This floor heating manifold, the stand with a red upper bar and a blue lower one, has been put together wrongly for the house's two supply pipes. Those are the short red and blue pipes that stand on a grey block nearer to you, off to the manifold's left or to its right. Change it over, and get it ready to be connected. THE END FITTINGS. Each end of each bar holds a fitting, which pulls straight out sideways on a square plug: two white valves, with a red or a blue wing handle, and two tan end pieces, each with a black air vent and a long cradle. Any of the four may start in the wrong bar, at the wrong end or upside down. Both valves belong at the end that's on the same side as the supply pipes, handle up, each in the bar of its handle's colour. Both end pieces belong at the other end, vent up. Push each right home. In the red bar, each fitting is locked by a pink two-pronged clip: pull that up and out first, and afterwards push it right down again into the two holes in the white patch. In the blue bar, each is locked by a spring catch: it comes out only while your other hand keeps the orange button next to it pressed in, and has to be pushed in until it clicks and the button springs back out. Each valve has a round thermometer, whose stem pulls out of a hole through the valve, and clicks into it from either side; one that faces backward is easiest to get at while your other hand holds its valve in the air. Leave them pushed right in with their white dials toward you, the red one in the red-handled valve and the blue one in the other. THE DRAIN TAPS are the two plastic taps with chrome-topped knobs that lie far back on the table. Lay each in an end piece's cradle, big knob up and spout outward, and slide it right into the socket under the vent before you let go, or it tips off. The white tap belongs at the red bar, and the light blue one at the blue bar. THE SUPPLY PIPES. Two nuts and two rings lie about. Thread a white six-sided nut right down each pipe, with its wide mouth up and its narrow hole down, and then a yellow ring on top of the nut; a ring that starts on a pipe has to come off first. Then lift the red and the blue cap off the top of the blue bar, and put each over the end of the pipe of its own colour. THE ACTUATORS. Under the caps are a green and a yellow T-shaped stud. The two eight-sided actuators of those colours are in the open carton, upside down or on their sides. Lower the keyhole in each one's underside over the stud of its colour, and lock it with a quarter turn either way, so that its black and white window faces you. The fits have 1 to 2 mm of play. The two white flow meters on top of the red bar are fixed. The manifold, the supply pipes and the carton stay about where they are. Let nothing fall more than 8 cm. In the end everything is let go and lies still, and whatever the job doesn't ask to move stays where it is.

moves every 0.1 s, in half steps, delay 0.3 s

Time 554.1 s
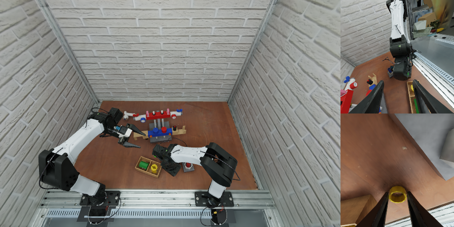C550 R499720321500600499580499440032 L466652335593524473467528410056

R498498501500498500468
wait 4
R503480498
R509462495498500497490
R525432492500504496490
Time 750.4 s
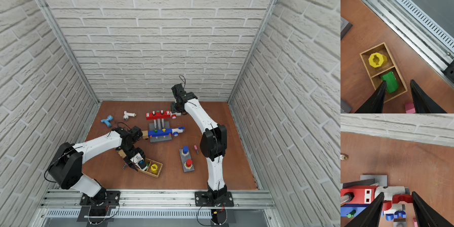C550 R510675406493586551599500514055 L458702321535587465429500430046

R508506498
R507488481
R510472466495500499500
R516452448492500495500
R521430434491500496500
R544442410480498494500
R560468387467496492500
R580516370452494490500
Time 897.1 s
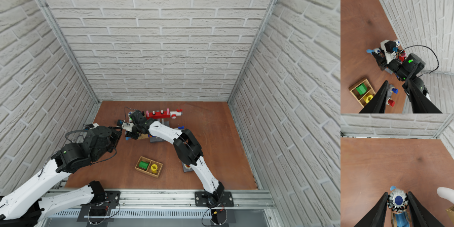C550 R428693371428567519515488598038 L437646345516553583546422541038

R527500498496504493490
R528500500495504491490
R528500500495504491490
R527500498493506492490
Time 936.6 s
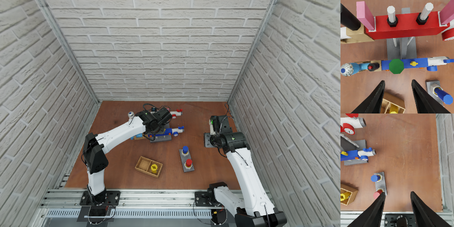C550 R551665344500586550600500500049 L476679366497589546600503499052

L518542391485612502500
L514540388487612498500
L508542385489610497500
L504544383489610497500
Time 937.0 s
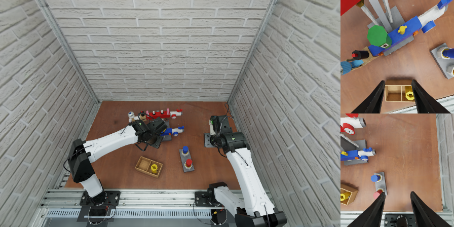C550 R551665344500586550600500500049 L476687349510594532587507451052

L504544395490600495500
L504544406491592494500
L497538434494564494500
L493532453496540498500
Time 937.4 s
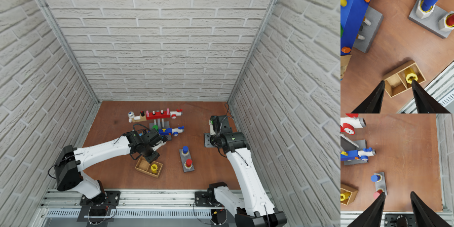C550 R551665344500586550600500500049 L474695331520597516552504414052

L495516473498522497500
L500504484500512496500
L503498489499508494500
L501496490499506494500
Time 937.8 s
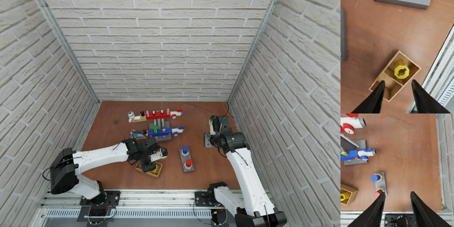C550 R551665344500586550600500500049 L473702324521597508530501405052

L500498488498506497500
L497498488498506497500
L498498489498506497500
L498500492
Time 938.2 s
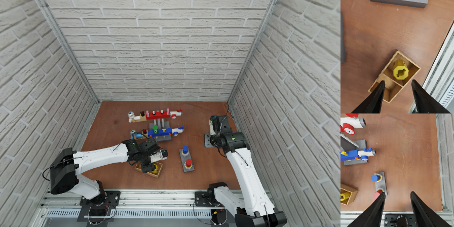C550 R551665344500586550600500500049 L473702324522597508529502404052

hold
hold
hold
hold
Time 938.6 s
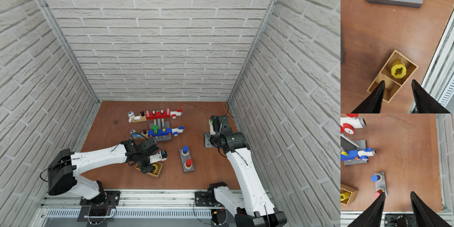C550 R551665344500586550600500500049 L473701322524597507526500403052

L507512503502500499492
L513522506501500497492
L519528507502500496500
L521532508
L513528506
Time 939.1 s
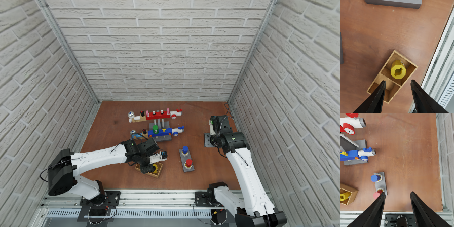C550 R551665344500586550600500500049 L473702322525597507526500403045

L504524502498500504500
L500522500
L503526501
L505532501
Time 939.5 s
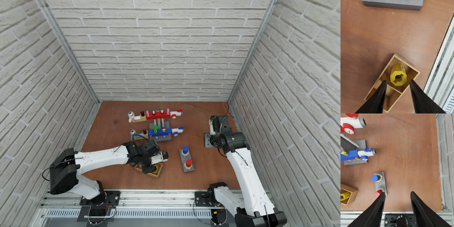C550 R551665344500586550600500500049 L475705323527596508525501403045

L507536503499498503500
L507534503
L507532503
L504524502498498504500
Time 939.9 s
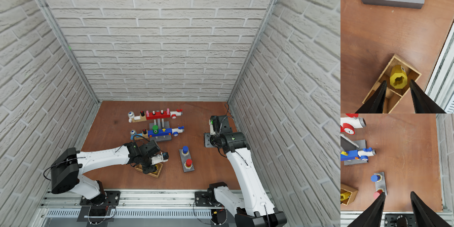C550 R551665344500586550600500500049 L476707323526596508525501403045

L500520500496498505500
L497516499496498505500
L497514499
L497514499
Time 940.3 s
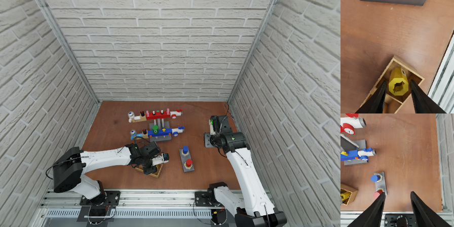C550 R551665344500586550600500500049 L476710323527596508525501403045

L497514499
L497514499
L497514499
L498512501
L500506500
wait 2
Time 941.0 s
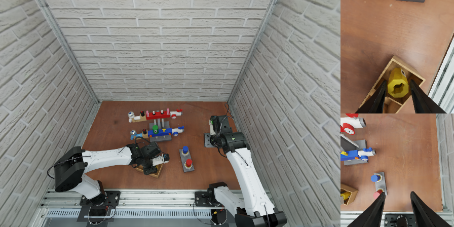C550 R551665344500586550600500500049 L476711323525597506525500403045

hold
L501498502500498500460
L501498502500498500460
L501498502500500500465
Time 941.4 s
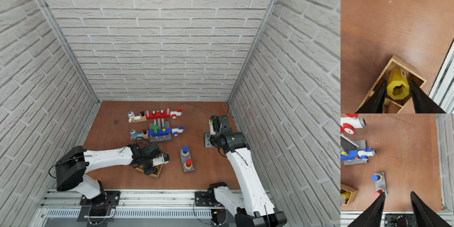C550 R551665344500586550600500500049 L476712323525597506525500403045

L501498502500500500464
L501498502500500500464
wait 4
L499486498
L495474496499500503490
L492462495
L489454493499500503490
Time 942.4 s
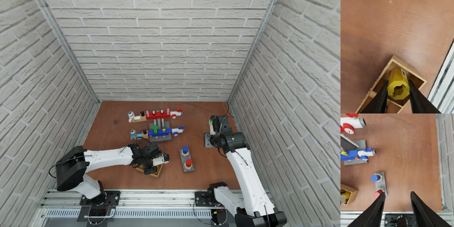C550 R551665344500586550600500500049 L476712323524597506525500403036

L487450494
L487444494
L496442500
L505444504506500494490
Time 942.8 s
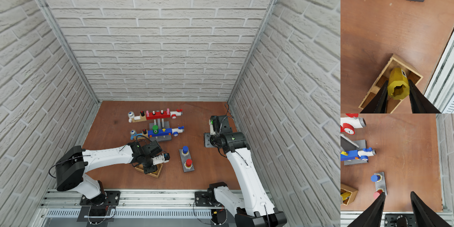C550 R551665344500586550600500500049 L475707322522597504525499403036

L504460502504500495490
L497474499
L495482499
L496482500
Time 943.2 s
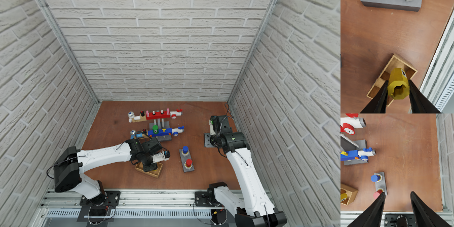C550 R551665344500586550600500500049 L477701323523597505525499403036

L498482501504498495490
L498482501504500495490
L499482503504500495490
L498488501
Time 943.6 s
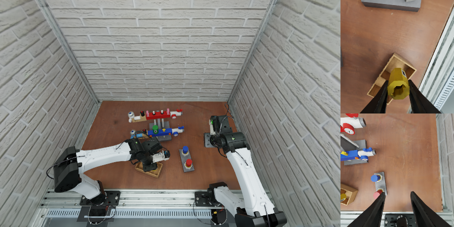C550 R551665344500586550600500500050 L476701323522597505525499403036

hold
hold
hold
hold
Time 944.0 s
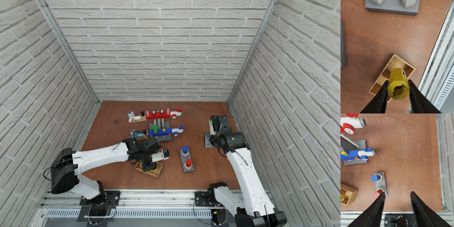C550 R551665344500586550600500500050 L476698323525597506525500403036

R484500500489504513510 L505490504495488491490
R465500500479506527510 L509480506489478481490
R431494502458514554506 L518458510479458461490
R403486502444520574500 L528442518469440444490
R387482503432526585500 L534438526462430434490
R380480498426528589500 L541440529458428427490
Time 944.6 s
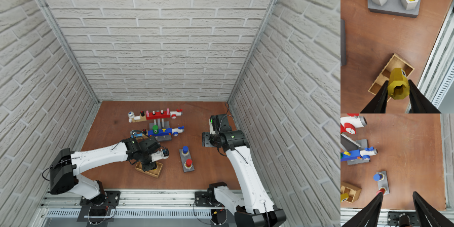C550 R547664345493590544600510497059 L476696323530595505533495406036

R384464498427530588500 L543442537460430426490
R386456506427528588500 L543440544461430423490
R393454513425528585500 L541432552464430421490
R395452519424526583500 L539426556467432419490
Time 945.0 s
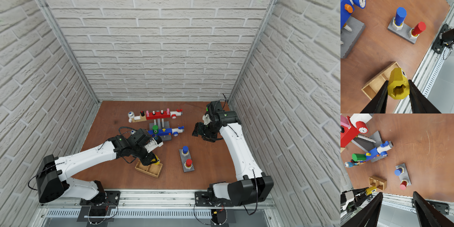C550 R531663349460590516587543476060 L479686328556583508559468426036

R401448522427522580500 L533422559468432416490
R407446524430520577500 L528418562467434415490
R415446526431518572500 L520414565468436412490
R418448526434516568500 L514412566468436412490
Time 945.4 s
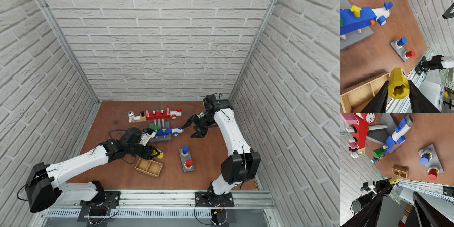C550 R516659354430571495563558448060 L481679335575563521565437457036

R418468524454510551500 L507412566471438413490
R416490516472504535500 L501414567472438414490
R428512501489500516500 L496418563475442417490
R445528491494498501500 L491422559476444418490
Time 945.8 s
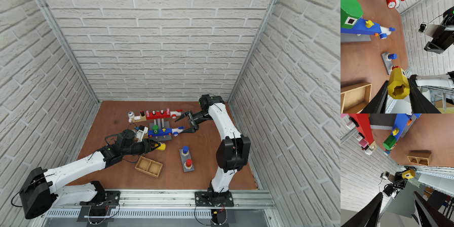C550 R505655359412545485540554425060 L483672342584539537545411490036

R470514493 L489432551478450422490
R488496496 L488444549479454426490
R499490498 L493474535484468451490
R500492496 L500500519488480472490
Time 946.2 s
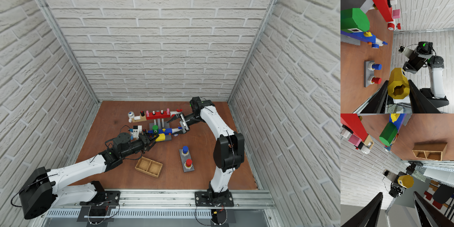C550 R495660359411541481539550423060 L482663350581517557512402512036

R501494495 L501506509493490485490
R500494493 L500506504498494492490
R500496493 L499504505501496495490
R501498495 L500504504502498496490
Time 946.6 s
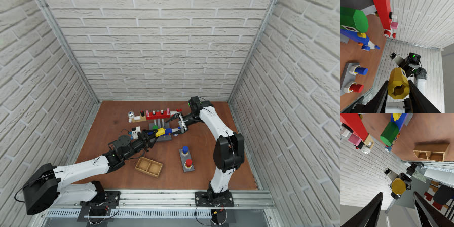C550 R495660359410540482538551423060 L483661353575510565494402521036

R500500496 L499504503
L499504503
L499504503
hold
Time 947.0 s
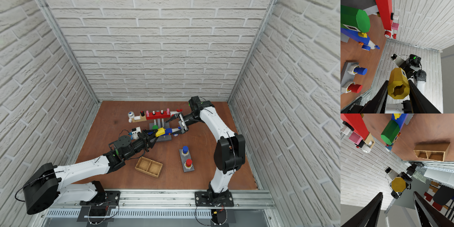C550 R495659359410541483538552423060 L482662353575510566493403522036

L501494502
L501494502
hold
hold
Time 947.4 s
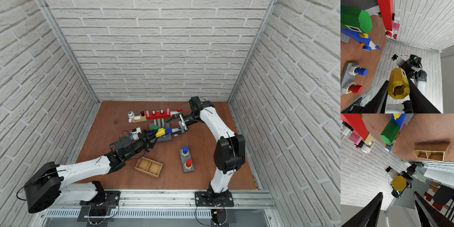C550 R495659359410541483538552423060 L482662353575508566492403521036

hold
hold
R484504500501502502500
R469510503
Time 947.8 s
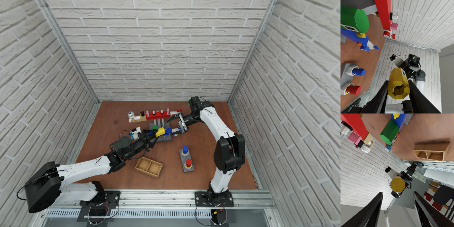C550 R495659358410541483538551423060 L482662353575507566491403521036

R456510505505502501500
R453506515509504504500
R459506518509506504500
R465506516508506502500
R480502510505504501500
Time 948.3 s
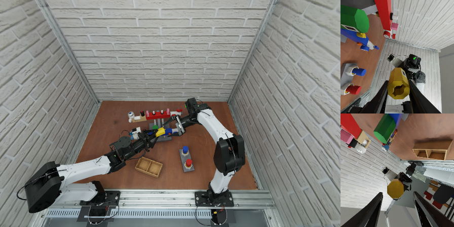C550 R490662356411541481539550423060 L482662353575507566491403521036

R491498505503500501500
R500496504
R500494504
R500494507
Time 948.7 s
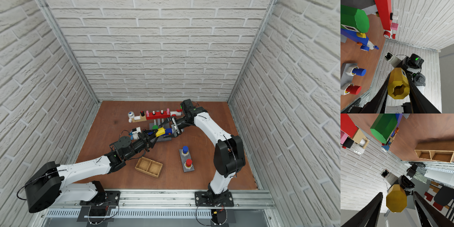C550 R486664356411541482539550423060 L483662353575507566491403521036

R500494507505500501500
R500494507507500503500
R500494507507500503500
R500494507507500503500
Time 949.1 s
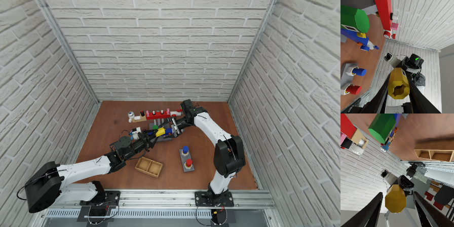C550 R486664356411541481539549422060 L482662353575508566492403521036

R500494507507500503500
R500494507
R499494505
R498496504
R498496501
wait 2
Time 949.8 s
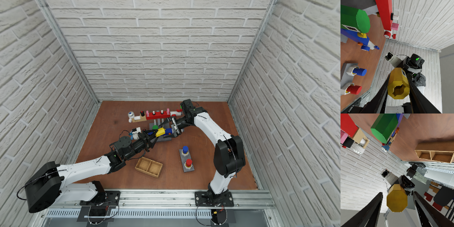C550 R486663356411541482539551423060 L482662353575508566492403521036

hold
R500498500500500500460
R500498500500500500460
R500498500500500500460
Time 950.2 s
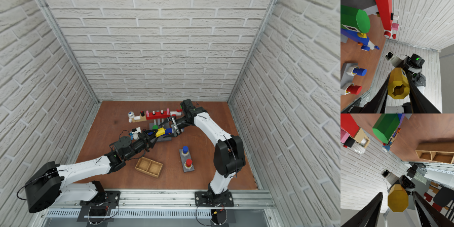C550 R486663356410541482539552424060 L482662353574508566492403521036

R500498500497500499465
R500498500498500501465
R500498500498500501465
hold
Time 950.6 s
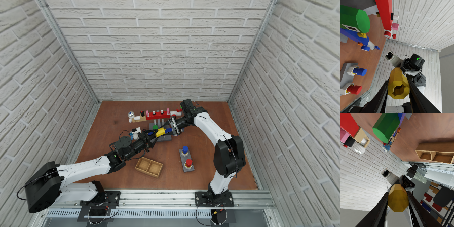C550 R486663356410541482539552424035 L482662353575508566492403521036

hold
hold
hold
L500498500502500499514
L500498500500500500514
L500498500500500500513
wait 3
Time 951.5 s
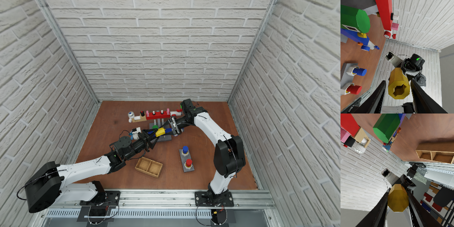C550 R486663356410541482539552424035 L482662353575508566492403521048

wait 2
L487500489
L475502478
L459506464497500502500
L449516454494500506500
R506512506512498486490 L455514460496500505500
R510522513526496473490 L463512466497500502500
R525540529552490447490 L480520482496498505500
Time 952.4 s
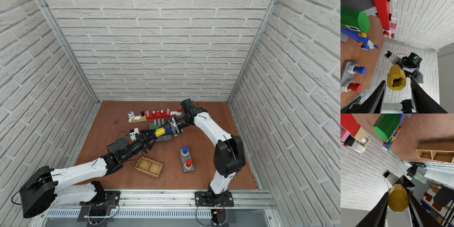C550 R486663356410540482539552424035 L478660349575506566490402519048

R538560543570484427490 L489524490494498506500
R547572554580476412490 L495526496494500506500
R557576559582472404490 L496524498494500506500
R561566566581472402490 L496522498
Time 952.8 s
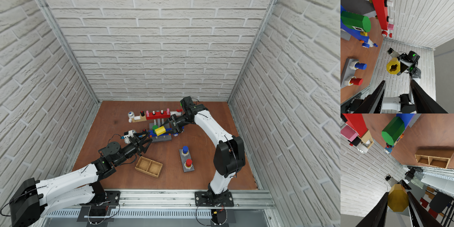C550 R487662359417555489548559436035 L474658346575504567489402518048

R562554572580472405490 L497520495
R558542577581472406490 L496516498
R555530583582472408490 L496510498
R537526588581472409490
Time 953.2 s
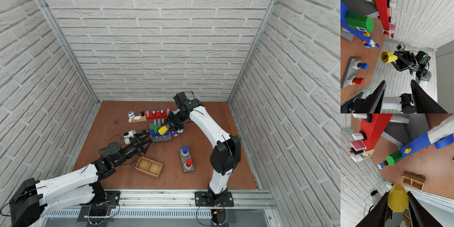C550 R491668366446584507578553468035 L474660345574507566491402520048

R514520597582474411490
R487522594575476419490
R470522590569478428490
R472536562543484455490
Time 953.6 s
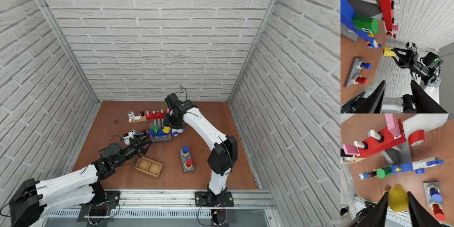C550 R494672372476592531597526497035 L473661345574508566492403521048

R479546534521492480490
R493532523512498493490
R503526517509502492490
R504514519509502492490
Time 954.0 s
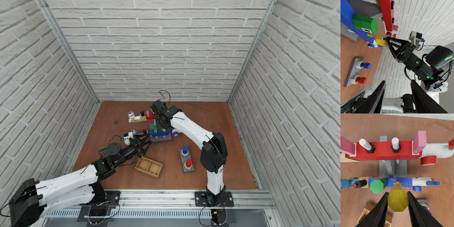C550 R487678378491588546599503514035 L473661345574508566492403521048

R505508520510502494490
R507510519509502492490
R508510516509502492490
R508510514508502490490
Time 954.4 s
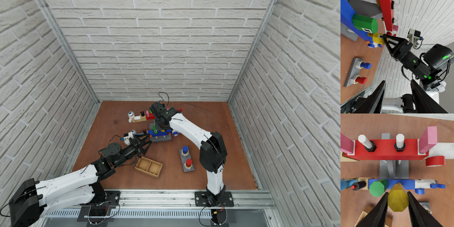C550 R487680378490588547599503514035 L473661345574508566492403521048

R509508511505502492490
R506506510504502495490
R503506505
R501506502
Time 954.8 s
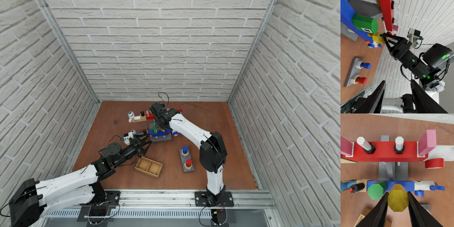C550 R487681380492587549599501514035 L473661345574508566492403521048

hold
hold
hold
hold
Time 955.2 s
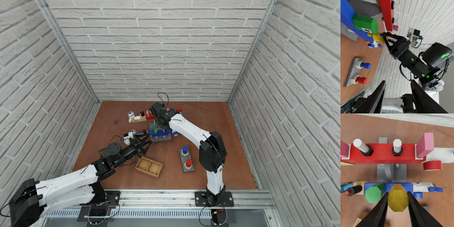C550 R488681380494586551599499514035 L473661345574508566492403521048

R498504497497500499490
R497508495496500500490
R497508495
R497504495
R500500496
R500498496
R500500496
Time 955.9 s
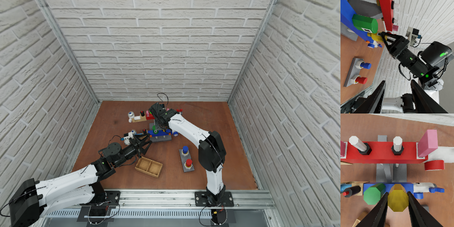C550 R488683381494587550599498514035 L473661345574508566492403521048

R500498496
R500500496
hold
hold
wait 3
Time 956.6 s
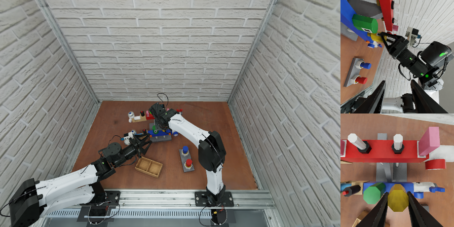C550 R487683380494587549599499514035 L473661345574508566492403521048

R498496501
R498496501
R498496501
R499496503
R499496503
R498498501
R497500499
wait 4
R498502501
R498506501
R497510502
R497514502
R497520502
R498528504501500502490
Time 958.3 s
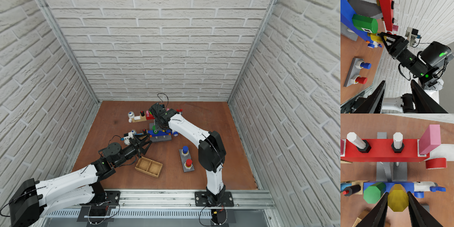C550 R487683380494587549599499514035 L473661345574508566492403521048

R500532500
R501532497499500498490
R500518500
R500508500
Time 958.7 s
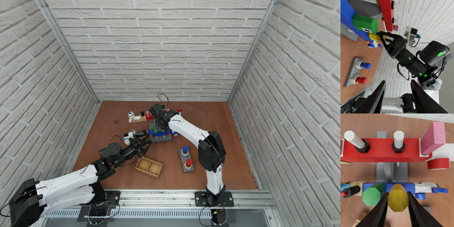C550 R487686380494587549599499514035 L473661345574508566492403521048

R500508500
R500508500
R500508500
R500508500
R500508500
R502508499
R502506499
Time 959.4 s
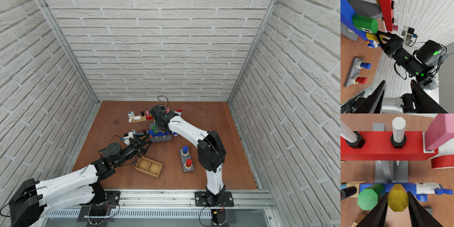C550 R487687380494587549599500513035 L473661345574508566492403521048

R500504500
hold
hold
R496500500500482500490
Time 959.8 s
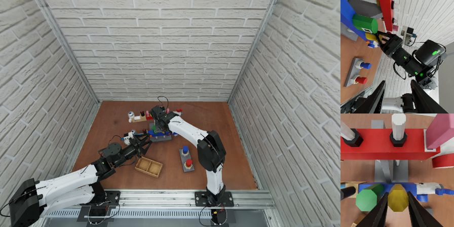C550 R487688380494587549599499513035 L473661345574508566492403521048

R491498501500466500490
R487496498501442502490
R480494494502426503490
R479494492500418504490
R479494489502414503490
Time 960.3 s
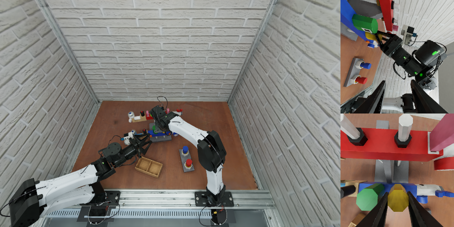C550 R487688380490587549597498523035 L473661345574508566492403521048

R480496486502414503490
R481496484500416504490
R484498482499418503490
R488498479499418503490
